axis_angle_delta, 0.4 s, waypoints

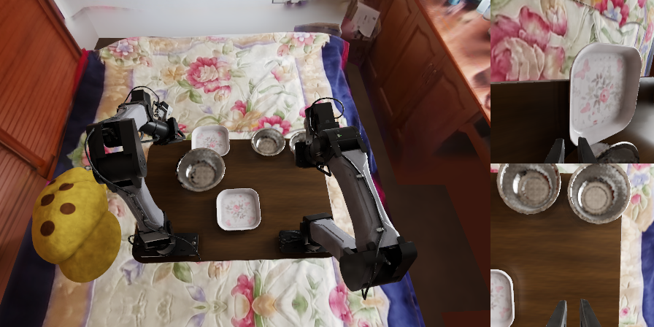R 198 -206 202, 38 -1 -93, 0 -100 1, 13. L 370 204 73, 26 -50 -83, 7 -84 54, 13. Camera -195 -5 890, 48 -2 -87, -3 -100 1

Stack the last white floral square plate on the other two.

right position: 0.0 0.0 0.0; gripper: 1.3
left position: 0.8 -0.1 -0.9; rotation: -0.60 0.35 -0.72 1.3; gripper: 1.3
